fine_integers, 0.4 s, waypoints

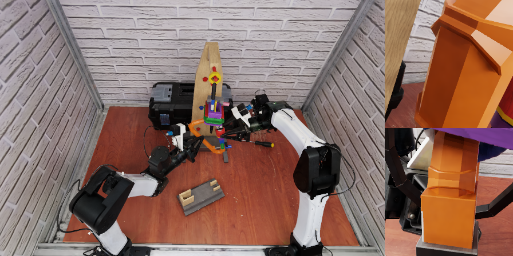R 375 -53 259, -18 97 -17, 98 18 -1, 36. L 370 33 225, 67 -73 11, -70 -59 39, 16. Camera -116 65 887, 63 -1 -78, 1 -100 1
37542,-5303,25856,-11873,-14151,-9947,3562,37030,3251,22529,16262,-3454,15167,1597

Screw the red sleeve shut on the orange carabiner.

37501,-5616,26015,-11746,-13721,-10037,3244,37303,3339,22546,16241,-3354,15299,132
